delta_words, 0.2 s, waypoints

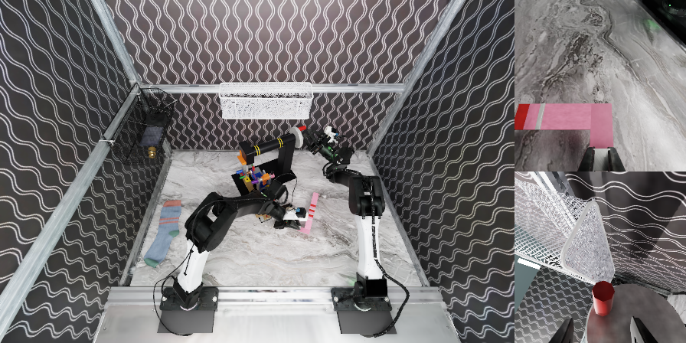R 230 653 746, -72 -35 60, -16 92 34, 45. L 163 825 376, 77 58 -27, -35 2 -94, 11. Camera 900, 0 78 63, 100 0 0

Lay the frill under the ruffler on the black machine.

R right 0 tipaway 0 close 1 L left 18 down 3 near 14 tipnear 1 ccw 4 tipleft 2 close 11
